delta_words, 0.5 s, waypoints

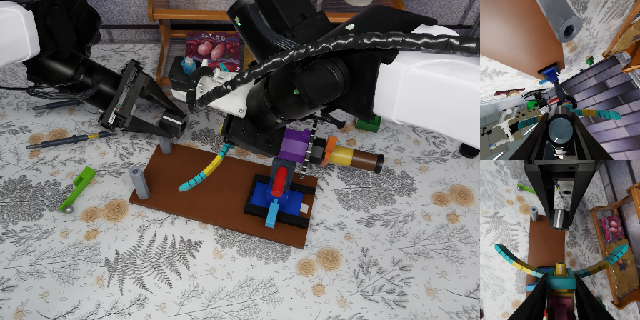R -3 397 349, -42 82 39, 26 -30 92, 38. L -102 433 387, 82 56 -8, 37 -42 83, 36. Camera 590, 1 81 59, 100 -1 0

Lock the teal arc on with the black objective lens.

R close 38 L right 27 up 18 near 12 tipnear 9 ccw 5 tipright 3 close 36
